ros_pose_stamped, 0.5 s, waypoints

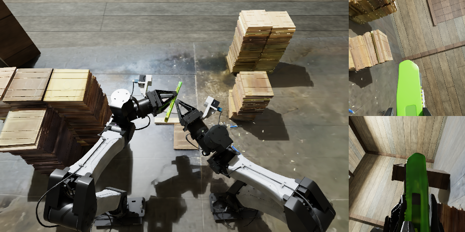R 282 -18 321, 81 53 23, 23 6 -97, 0. L 316 -2 317, 37 -93 1, -26 -9 96, 30. Camera -117 9 875, 53 -2 -85, -5 -100 -1
right_pose: {position: {x: 0.2817, y: -0.0181, z: 0.3206}, orientation: {x: -0.559, y: 0.273, z: -0.400, w: 0.673}}
right_gripper: {position: 0.0000}
left_pose: {position: {x: 0.3159, y: -0.0022, z: 0.3170}, orientation: {x: 0.701, y: 0.036, z: 0.232, w: 0.673}}
left_gripper: {position: 0.0303}

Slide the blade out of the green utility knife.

right_pose: {position: {x: 0.3019, y: -0.0195, z: 0.3204}, orientation: {x: -0.573, y: 0.260, z: -0.384, w: 0.676}}
left_pose: {position: {x: 0.3110, y: -0.0058, z: 0.3168}, orientation: {x: 0.701, y: 0.025, z: 0.222, w: 0.677}}
left_gripper: {position: 0.0000}
